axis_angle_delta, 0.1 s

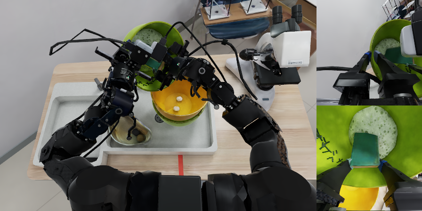R 421 67 311, 62 56 -54, 78 -52 36, 55. L 401 139 424, 99 -6 -11, -12 -73 -67, 6. Camera -4 10 864, 43 9 -90, 2 -100 -9

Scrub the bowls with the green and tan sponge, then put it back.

right position: 1.1 1.7 -1.8; rotation: -0.08 0.96 0.26 1.2; gripper: 1.3
left position: 0.0 0.1 0.3; rotation: -0.18 0.34 0.92 0.3; gripper: 0.0
